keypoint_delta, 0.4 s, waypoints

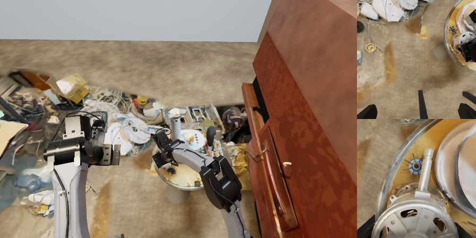R -57 843 465, -20 91 36, 86 -1 51, 76. L -254 582 329, 1 89 46, 100 -2 2, 92. Camera 893, 1 75 66, 100 -2 0

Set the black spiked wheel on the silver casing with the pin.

R501499503484499487510502507 L500500500
